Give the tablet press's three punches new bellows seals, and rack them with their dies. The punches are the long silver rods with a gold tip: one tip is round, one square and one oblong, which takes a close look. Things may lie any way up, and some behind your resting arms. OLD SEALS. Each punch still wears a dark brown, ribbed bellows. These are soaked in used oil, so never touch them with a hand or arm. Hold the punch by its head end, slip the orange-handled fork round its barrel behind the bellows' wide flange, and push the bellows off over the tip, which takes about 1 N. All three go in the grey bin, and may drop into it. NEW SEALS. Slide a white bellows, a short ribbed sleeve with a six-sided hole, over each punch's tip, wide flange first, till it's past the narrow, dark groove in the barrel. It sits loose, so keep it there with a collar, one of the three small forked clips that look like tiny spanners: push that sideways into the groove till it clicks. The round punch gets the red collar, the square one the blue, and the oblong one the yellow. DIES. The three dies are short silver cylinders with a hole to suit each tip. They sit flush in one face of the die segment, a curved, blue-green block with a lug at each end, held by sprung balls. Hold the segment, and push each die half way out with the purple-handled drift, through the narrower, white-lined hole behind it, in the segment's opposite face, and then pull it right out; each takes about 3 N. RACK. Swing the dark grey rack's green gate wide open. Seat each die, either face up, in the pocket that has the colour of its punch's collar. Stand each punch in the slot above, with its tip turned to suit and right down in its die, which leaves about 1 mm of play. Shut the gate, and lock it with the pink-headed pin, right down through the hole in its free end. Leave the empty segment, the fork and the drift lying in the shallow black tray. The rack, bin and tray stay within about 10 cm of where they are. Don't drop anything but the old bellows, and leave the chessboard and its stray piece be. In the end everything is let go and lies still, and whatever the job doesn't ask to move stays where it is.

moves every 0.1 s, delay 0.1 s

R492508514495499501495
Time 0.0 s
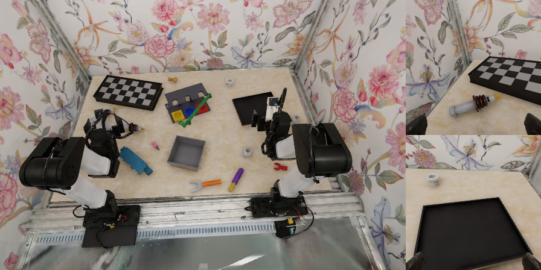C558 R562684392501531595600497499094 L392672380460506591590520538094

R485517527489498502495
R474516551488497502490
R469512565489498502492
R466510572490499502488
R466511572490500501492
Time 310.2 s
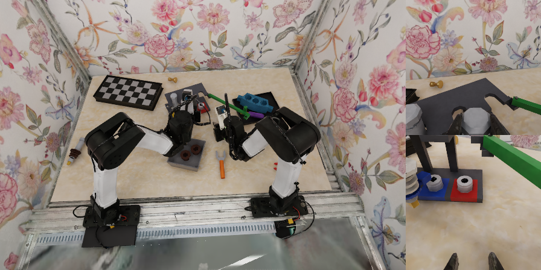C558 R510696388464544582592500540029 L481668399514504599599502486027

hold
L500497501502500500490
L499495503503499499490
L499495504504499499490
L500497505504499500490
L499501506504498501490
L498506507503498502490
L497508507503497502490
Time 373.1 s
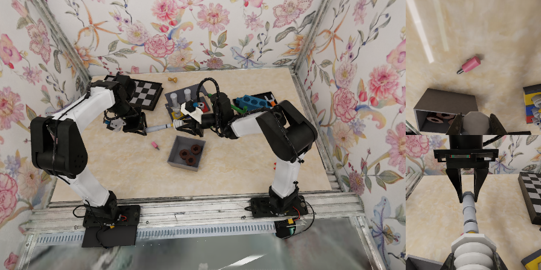C558 R469672369403524505506501600035 L435681367526596503497498600027

hold
R500497499
R498497499501499501490
R498498499
R498499499
R494499499
R490500500501498501490
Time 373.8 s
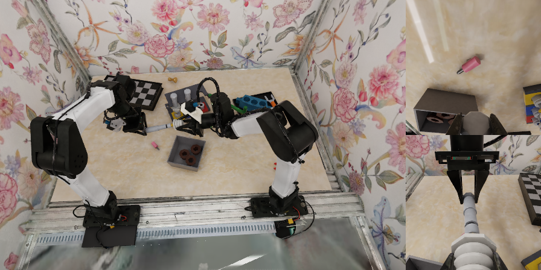C558 R469672369403523505505501600035 L435681367526596503497498600027

R491500501
R494500503
R496502503
R496503503
R496503503
R496502503
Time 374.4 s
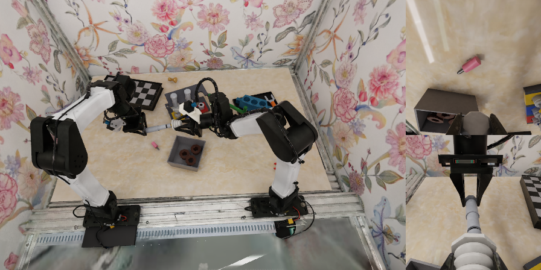C558 R468671368403523504504500600035 L435681367526596502497498600027

R497502503
R498502502
R499502501
hold
hold
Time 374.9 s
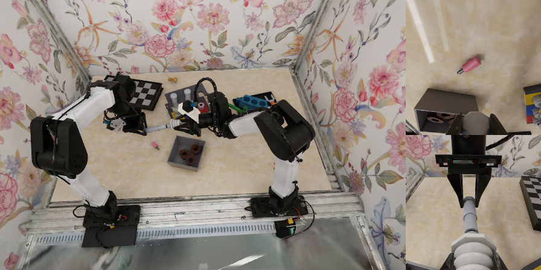C558 R467671369403522504504499600035 L435681367526596502497498600027

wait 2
R499502499
R498504499
R498504499
R499502499
R496502500499499500490
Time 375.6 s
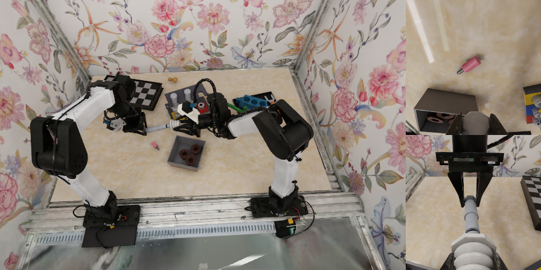C558 R466672369403522503503500600035 L435681367526596503497498600027

R493502500
R490503500499498500490
R490503499
R493502500
R497501500
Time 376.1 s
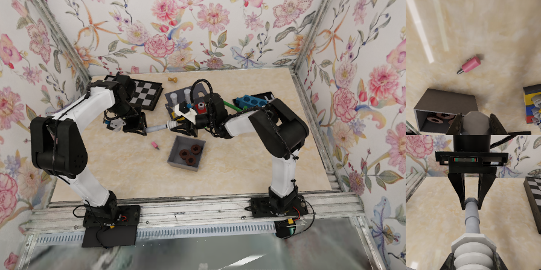C558 R464673369403522501501499600035 L435681367526596503497498600027

hold
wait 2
R492502500499499500490
R485505500500497500490
R479507500500496500490
R478507500500496500490
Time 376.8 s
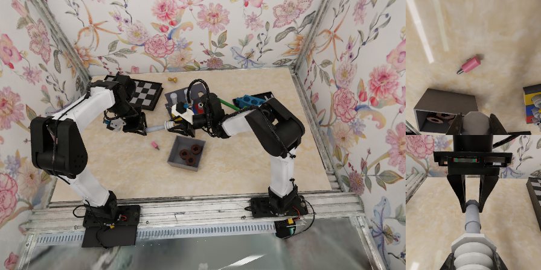C558 R460674369402522499499500600035 L435681367526596503497498600027

R480507500500496500490
R480508500500496500490
R487506500
R494504499
R500502499
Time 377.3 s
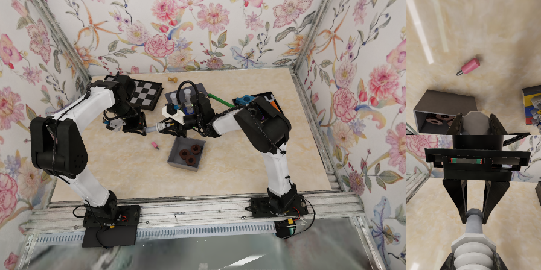C558 R452676369403522495494499600035 L434682367525597503497498600027

R500502498
R500502498
R500502498
R500502498
R500502498
R500502498
R500502498
R500502498
R500502498
R500502499
R500502499500500500514
R500502499500500500513
R500502499500500500512
hold
R501502501
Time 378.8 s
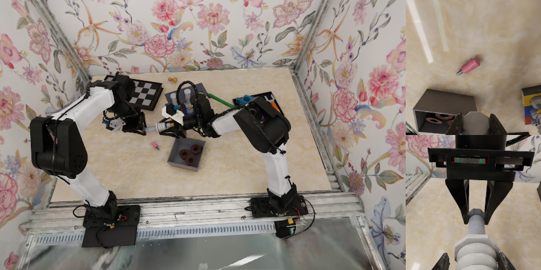C558 R452676368403521494493499600047 L434681367526597503496498600027

R501502501
R501501501
R501501501
R517498502499504499500
R533494504499507499500
R547491504499510498500
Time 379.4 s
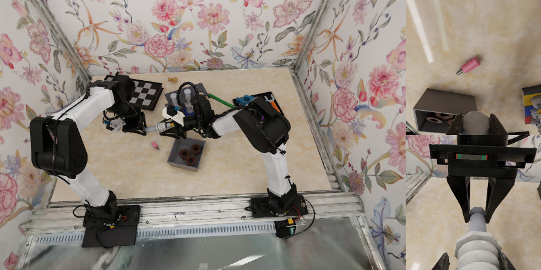C558 R453679367403522494494500600047 L435681367527596502496499600027

R552478508503511499500 L496501502
R561477505508513495500 L494501502
R569487500511514490500 L494501502
R579496488516514483500 L495501502
R583500480520513478500 L495501502
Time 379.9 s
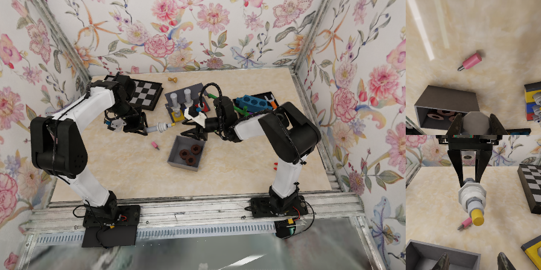C558 R473677367404528507507499600047 L436681366529596502497499600027

R583500474525512475500 L496501501
R583501472527511473500 L498500501
R581508472526511471495
R580515472525512470495
R580520475522514467500
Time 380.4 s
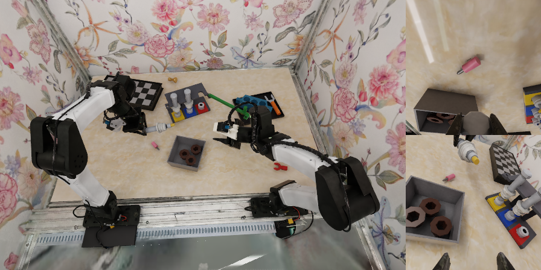C558 R508672358418542539521458589044 L435681367526597503497498600027

R581524478519516466500
R582531482508517464500
R583540483496518463500
R581546476482517465500
R578542467474515467500
